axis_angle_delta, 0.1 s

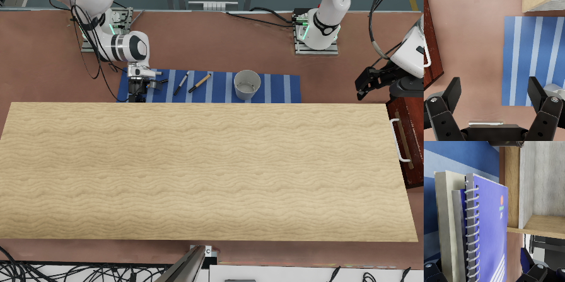R 460 -295 56, 91 -3 -41, 41 -3 91, 88. L 559 439 455, 8 3 -100, -4 -100 -3, 79. Camera 880 27 1034, -32 -1 -95, -1 100 -1

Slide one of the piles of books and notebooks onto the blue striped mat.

right position: 1.8 -0.7 1.0; rotation: -0.09 0.99 -0.10 5.6; gripper: 8.8
left position: -4.3 -7.5 -3.6; rotation: 0.41 -0.86 0.31 6.1; gripper: 6.5
